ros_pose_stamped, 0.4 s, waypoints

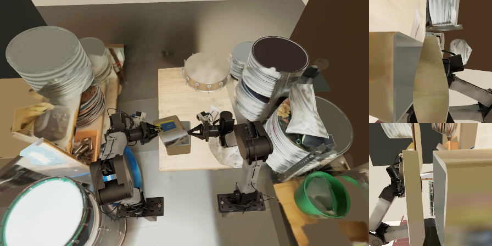R 311 -14 120, 1 100 -5, -3 -5 -100, 0. L 301 129 172, 31 -91 -29, 8 -28 96, 20. Camera -146 31 964, 52 -2 -85, -5 -100 -1
right_pose: {position: {x: 0.3112, y: -0.0136, z: 0.1195}, orientation: {x: -0.725, y: 0.014, z: 0.009, w: 0.688}}
right_gripper: {position: 0.0000}
left_pose: {position: {x: 0.3007, y: 0.1287, z: 0.1722}, orientation: {x: 0.793, y: 0.125, z: 0.101, w: 0.587}}
left_gripper: {position: 0.0195}

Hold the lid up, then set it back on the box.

right_pose: {position: {x: 0.3103, y: -0.0146, z: 0.1216}, orientation: {x: -0.725, y: 0.015, z: 0.007, w: 0.689}}
left_pose: {position: {x: 0.3061, y: 0.1291, z: 0.1933}, orientation: {x: 0.792, y: 0.105, z: 0.120, w: 0.589}}
left_gripper: {position: 0.0000}
